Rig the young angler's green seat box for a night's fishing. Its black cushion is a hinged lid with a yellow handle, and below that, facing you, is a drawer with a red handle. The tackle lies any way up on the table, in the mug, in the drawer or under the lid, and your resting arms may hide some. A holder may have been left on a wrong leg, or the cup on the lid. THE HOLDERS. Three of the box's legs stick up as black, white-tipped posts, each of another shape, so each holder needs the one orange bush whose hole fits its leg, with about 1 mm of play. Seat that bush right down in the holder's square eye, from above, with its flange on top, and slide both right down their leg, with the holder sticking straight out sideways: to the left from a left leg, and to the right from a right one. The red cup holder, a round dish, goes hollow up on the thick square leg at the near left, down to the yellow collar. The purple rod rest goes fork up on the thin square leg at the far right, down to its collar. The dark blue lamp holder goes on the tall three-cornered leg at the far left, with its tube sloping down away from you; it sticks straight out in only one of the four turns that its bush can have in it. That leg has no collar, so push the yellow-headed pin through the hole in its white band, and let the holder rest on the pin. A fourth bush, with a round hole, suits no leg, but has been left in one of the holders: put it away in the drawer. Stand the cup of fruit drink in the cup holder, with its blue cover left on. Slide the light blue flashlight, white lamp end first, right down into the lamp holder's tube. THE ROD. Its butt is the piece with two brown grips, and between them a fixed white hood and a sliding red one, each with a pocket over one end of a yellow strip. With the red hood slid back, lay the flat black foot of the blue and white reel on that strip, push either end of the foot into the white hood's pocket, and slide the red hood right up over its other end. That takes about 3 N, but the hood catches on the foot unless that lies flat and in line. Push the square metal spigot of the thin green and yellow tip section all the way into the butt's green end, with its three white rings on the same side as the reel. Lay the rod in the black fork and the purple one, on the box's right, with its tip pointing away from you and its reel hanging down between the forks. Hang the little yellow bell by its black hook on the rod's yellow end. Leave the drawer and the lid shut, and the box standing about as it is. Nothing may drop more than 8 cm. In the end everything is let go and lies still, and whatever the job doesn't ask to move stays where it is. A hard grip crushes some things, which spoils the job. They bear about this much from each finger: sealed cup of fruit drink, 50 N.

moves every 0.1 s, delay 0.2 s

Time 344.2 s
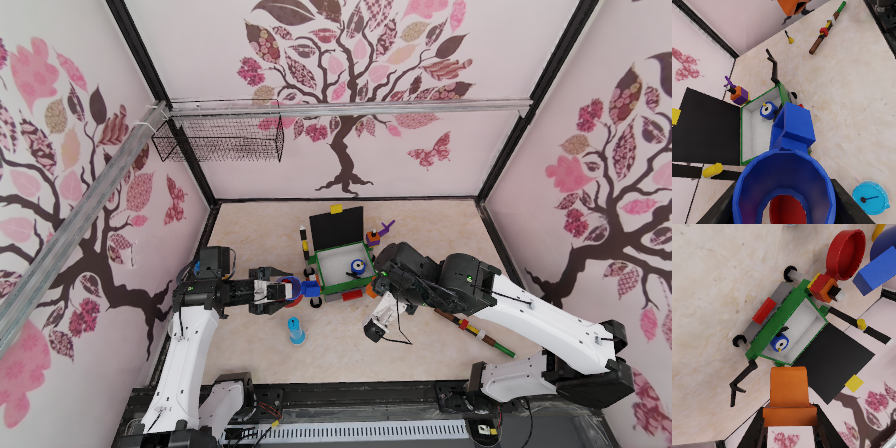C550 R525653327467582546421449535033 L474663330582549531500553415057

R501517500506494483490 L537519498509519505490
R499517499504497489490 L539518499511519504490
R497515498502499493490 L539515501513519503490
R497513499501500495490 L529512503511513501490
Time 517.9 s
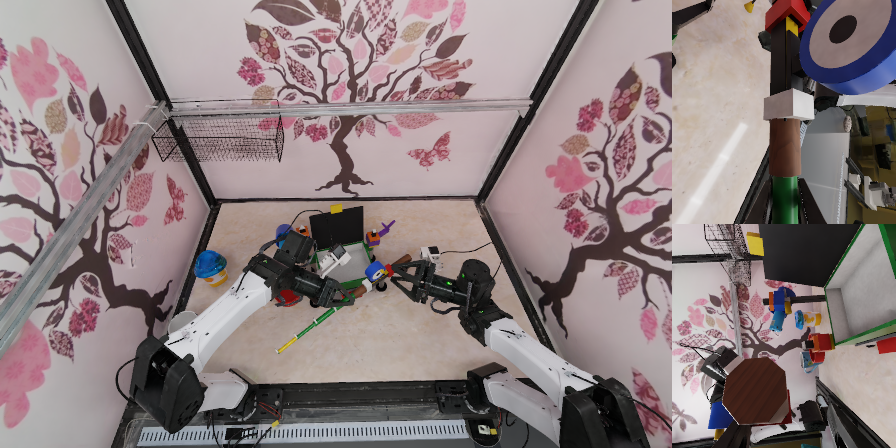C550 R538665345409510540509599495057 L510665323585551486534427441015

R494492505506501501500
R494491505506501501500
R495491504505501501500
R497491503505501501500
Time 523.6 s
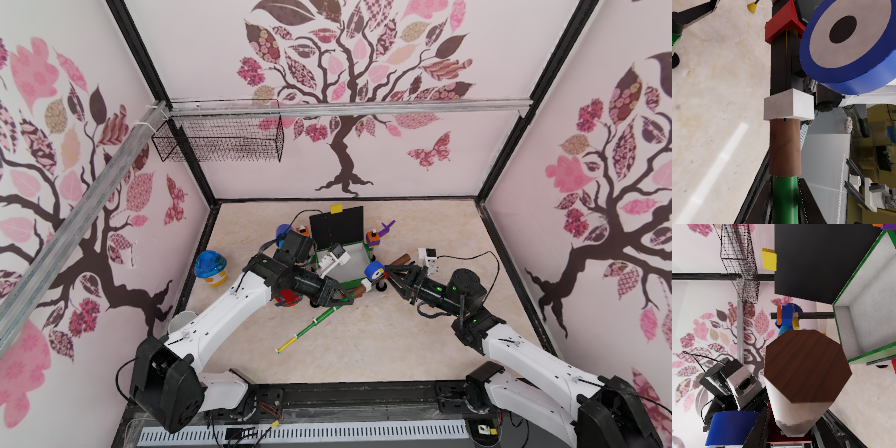C550 R533663345416507554509600500028 L510665324585551487535427442015

R493496494
R492495494502500501504
R493494495
R492495494502500501490
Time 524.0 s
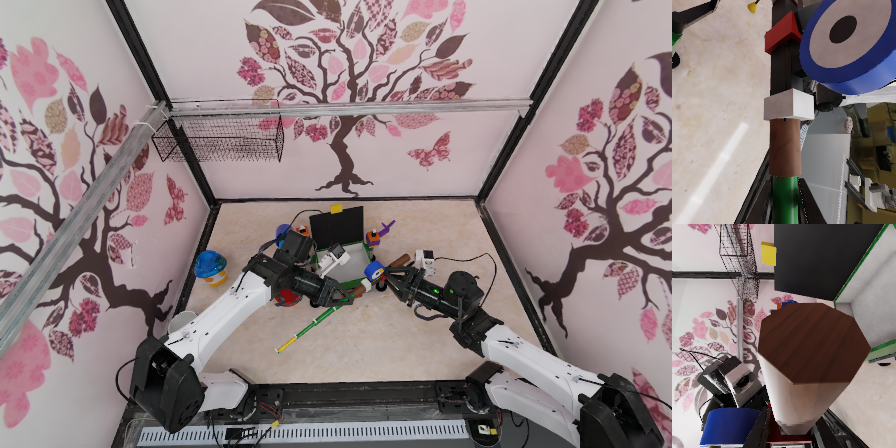C550 R531663344416507554509600500028 L510665324585551487535427442015

R490495492502499502490
R489495492502498502490
R500500500500500500504
R500500500500500500500 L502499500
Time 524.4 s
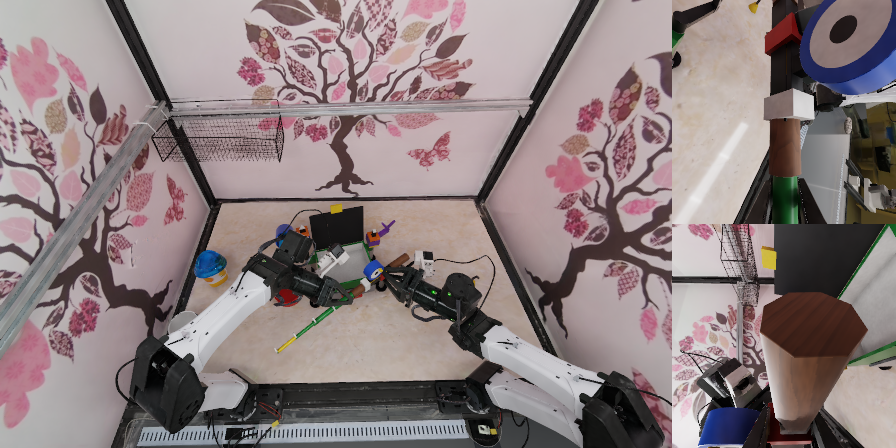C550 R530663344418507557509600500028 L509665324585551487536426442015

R499500499500499500490 L502499500
R498500498 L502499500
R501499500 L502499500
R503499502500499500504 L502499500
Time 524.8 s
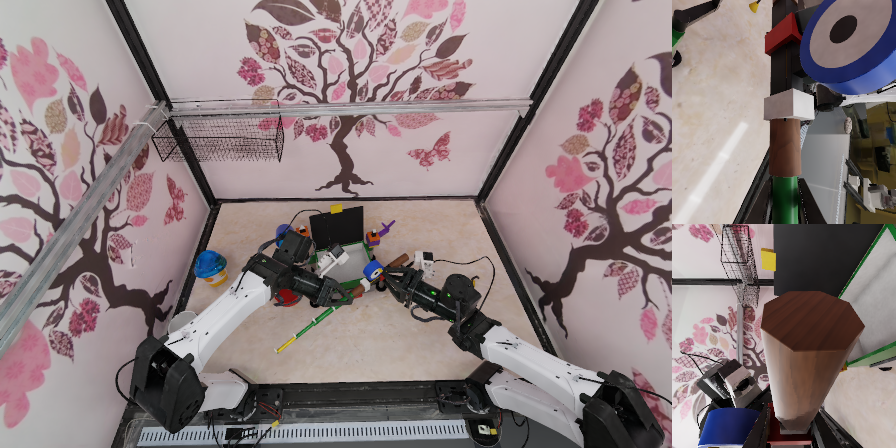C550 R530664345418507557509600500028 L509665324585551487536426443015

R503499501500499500514
R501499500500499500511
R501500500500499500507
hold
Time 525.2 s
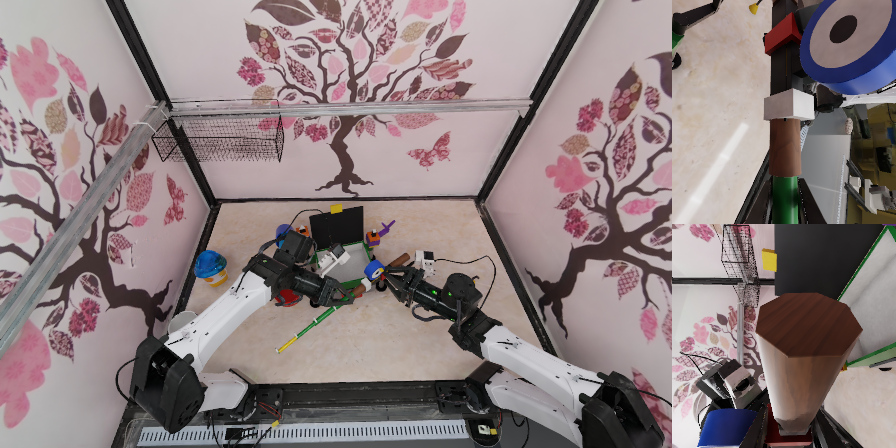C550 R531663345418507557508600500035 L510665324585551487535427442015

L498500500
L498500500
R504500498
R508499495
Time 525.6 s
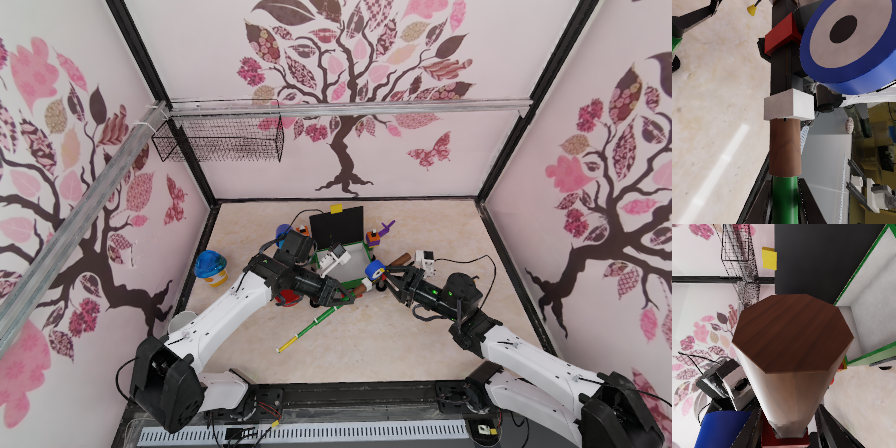C550 R531663345417507556508600500039 L510665324585551487535428440015

R511499492 L499500498
R512500490
R508502492
R506505493
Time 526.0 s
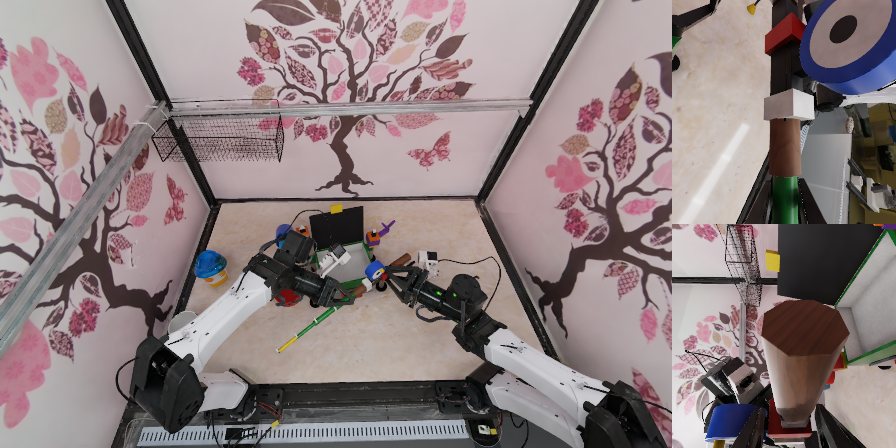C550 R533662344418505557507600501039 L510665324585551487535427441015

R506505493
R507505493
R507504492
R506504492
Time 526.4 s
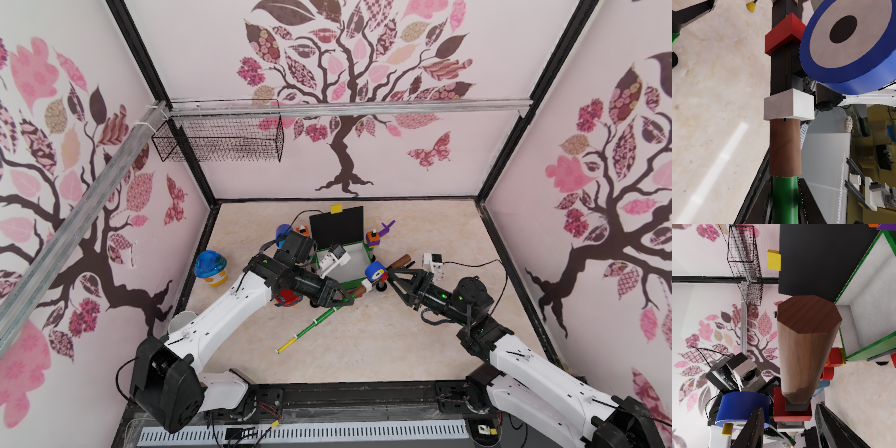C550 R536662342418505556507600501039 L510665324585551486535427441015

R506505493
R504505495
R502505497
R501505498
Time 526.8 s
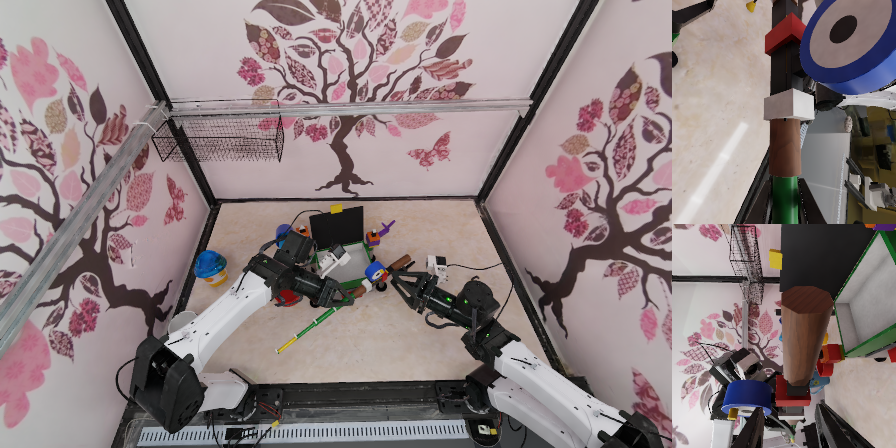C550 R538662340418505556507600501039 L510665324585551486535427441015

R501504499
R501503499
R501503499
R501502499
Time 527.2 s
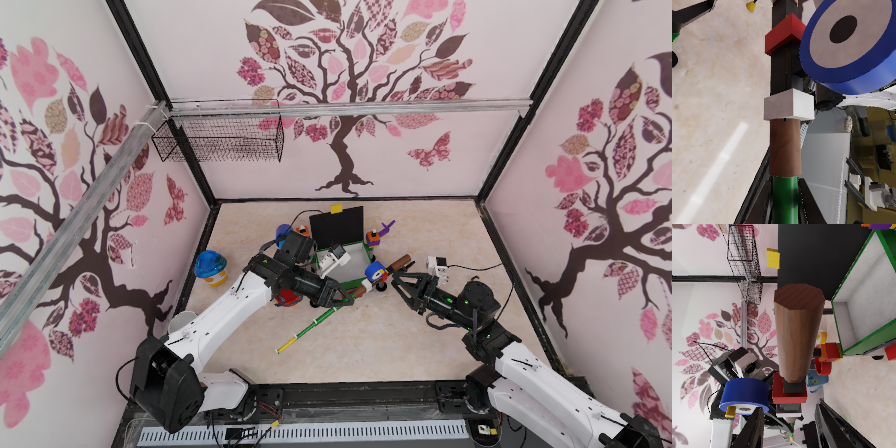C550 R538662339417506556508600500039 L510665324585551486535427441015

hold
hold
hold
hold
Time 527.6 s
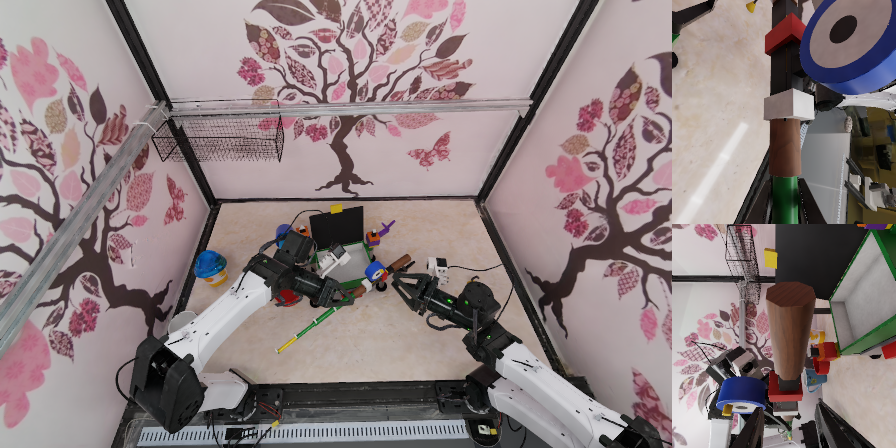C550 R538663339417507556508600500039 L510665324585551486535427441015

R511499493 L492500508499496505490
R521499486500500499500 L483500515498493509490
R522494488503496495500 L472499519495490514490
R514493493506491491500 L464503519492489519490
R504496499507486487508 L461500515494491520490
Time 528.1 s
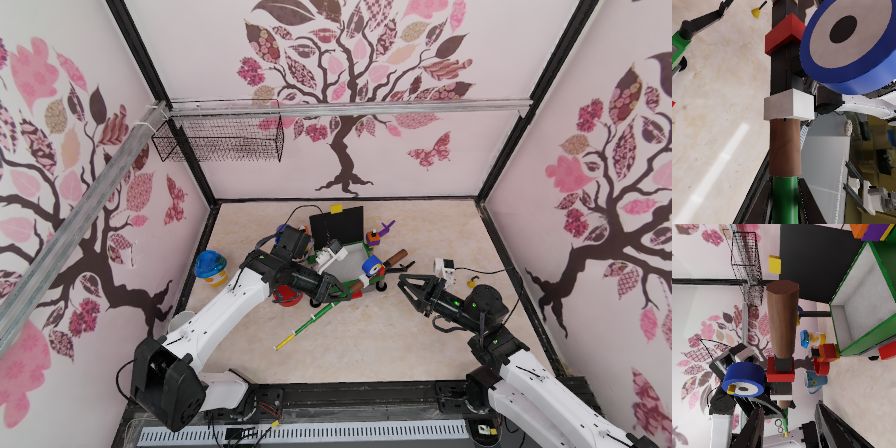C550 R543661337419504558508600503039 L508662327584553490538427443015

R498492499510483486508 L460496512497493519490
R495488497511484489505 L466496506499496516490
R496486497514483488500 L478493505506500511490
R498486499515483487500 L490492505513504506490
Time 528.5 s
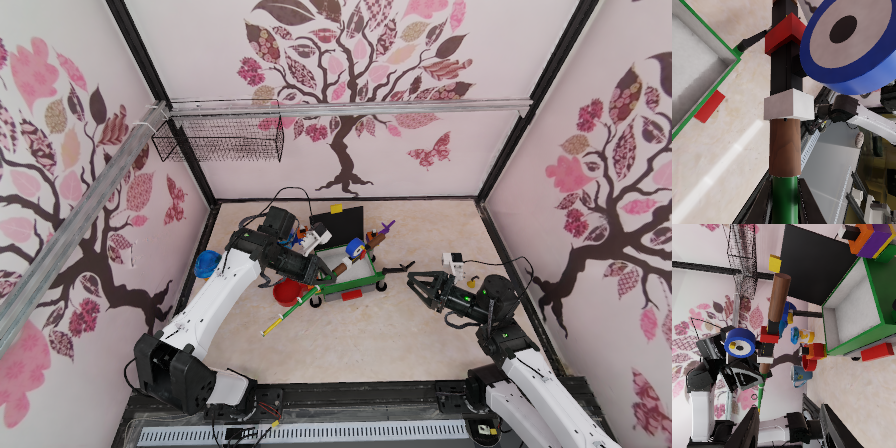C550 R547661339415511552519598509046 L498656335578563499553432450015

R500484501517482486500 L498487508519506502490
R499485500518481485500 L501482511523507500490
R499490499517481485500 L503474513527507498490
R499491498516482486500 L505468513530507497490
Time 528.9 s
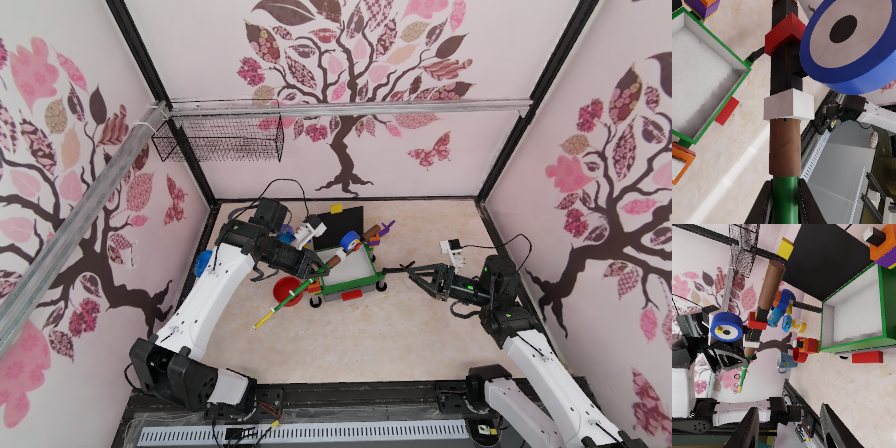C550 R547657341411517542529593524046 L495652337576565504554440441015

R500493498515483487500 L506465512532507496490
R501494497514484487500 L506464511532506496490
R501496497512485488500 L506462510532506496490
R501497496511487489500 L507460509532506496490
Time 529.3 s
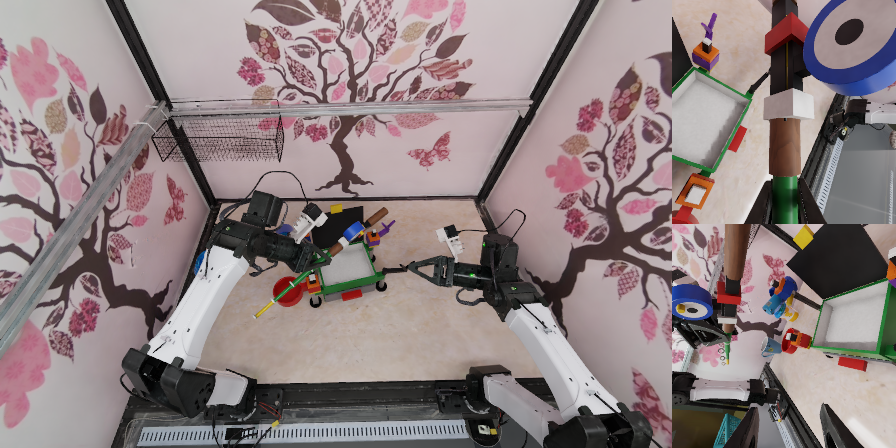C550 R548655343408524532536584541046 L496644340579560513548452427015

R502499497509488489500 L507458507533506496490
R502500498508489489500 L507457505533506496490
R503498499508489489500 L506455503533506496490
R503498499508490489500 L506453502533505496490
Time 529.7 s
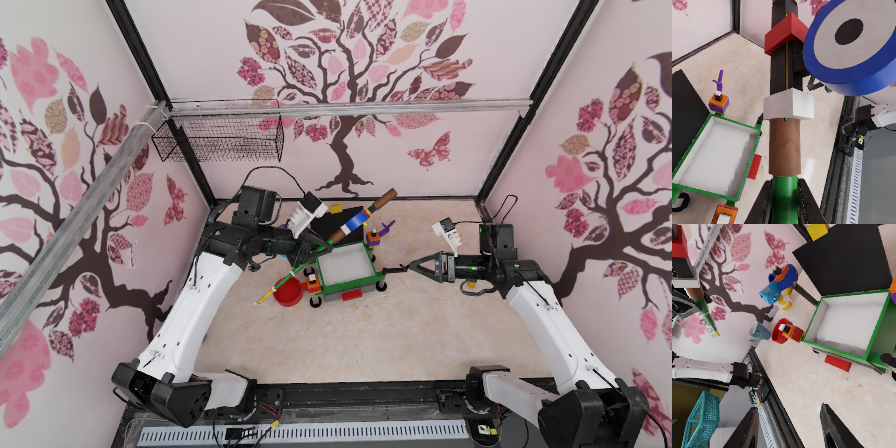C550 R548653344408532524540571557046 L497633342584549524541474412015

R503498499509489488500 L505452500533505495490
R502497499509488488500 L505451497533505495490
R500497498510485486500 L504450495533504495490
R499497496510483485500 L504448493534504495490
